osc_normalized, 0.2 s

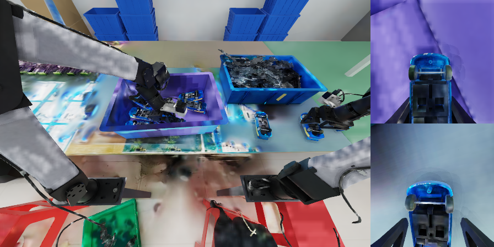R 247 -584 34, 22 4 -98, -26 -96 -10, 77. L 261 53 44, -18 -43 -88, -93 37 1, 50. Camera -23 -1 458, 55 -1 -84, -2 -100 1

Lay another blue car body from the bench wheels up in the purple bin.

[-0.006, -0.005, -0.003, 0.000, 0.000, 0.000, -0.70, 0.000, 0.000, 0.000, 0.001, 0.001, 0.007, 0.22]
